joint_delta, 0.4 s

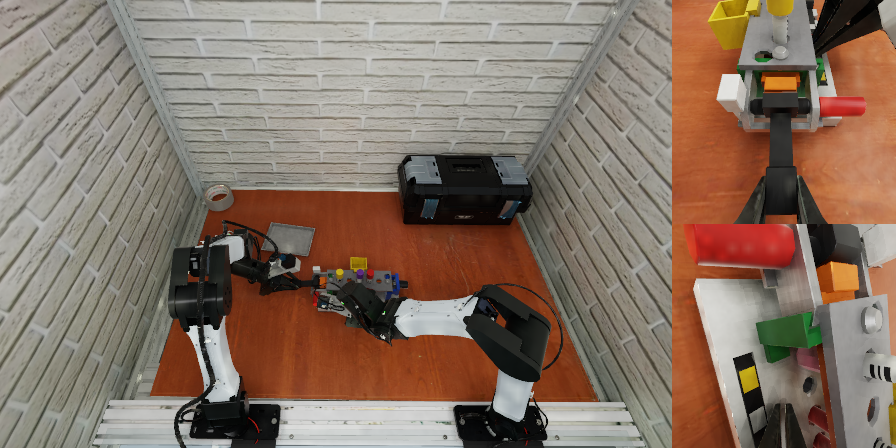R joints 58 108 57 -1 24 -36, 295 35 38, 63 27 -73, 77 -18 61, 3. L joints 5 116 70 -51 55 99, 337 195 49, -1 -82 -58, -100 1 1, 20. Camera -118 80 895, 62 0 -78, 0 -100 1

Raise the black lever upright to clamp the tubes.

R498506490487493500499 L493463523451496493496
